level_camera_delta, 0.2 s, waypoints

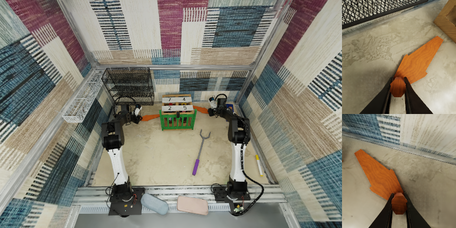R 321 872 746, -22 72 66, 95 0 31, 22. L -283 871 680, 37 73 58, 86 -2 -51, 21. Camera 897, -2 77 64, 100 2 0

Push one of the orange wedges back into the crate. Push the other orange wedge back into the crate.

R511463485500486500478 L499455489497517499479
